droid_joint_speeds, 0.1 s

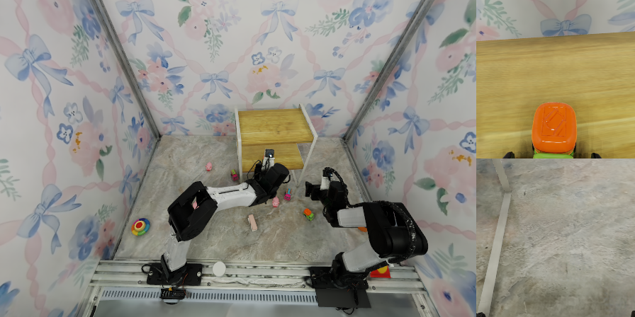R joints 0 90 20 43 -2 1, 377 -298 62, 89 4 -45, 3 -100 -3, 93. L joints -55 113 78 6 -48 -22, 403 -47 177, 94 -5 -34, -5 -100 0, 47. Camera -127 61 869, 63 2 -78, 2 -100 -1

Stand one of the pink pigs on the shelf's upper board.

[0.00, 0.00, 0.00, 0.00, 0.00, 0.00, 0.00, -0.21, -0.27, -0.17, -0.23, -0.18, -0.17, 0.47]
